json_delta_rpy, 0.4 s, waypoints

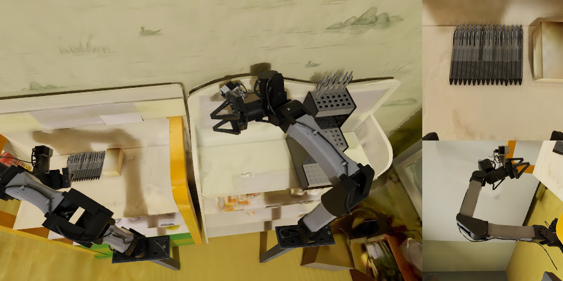R 276 7 400, -17 98 -12, 16 -9 -98, 85. L 241 575 186, 57 1 -82, 3 -100 0, 91. Camera -139 44 976, 52 -3 -85, -8 -100 -2

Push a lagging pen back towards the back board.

{"done": true}
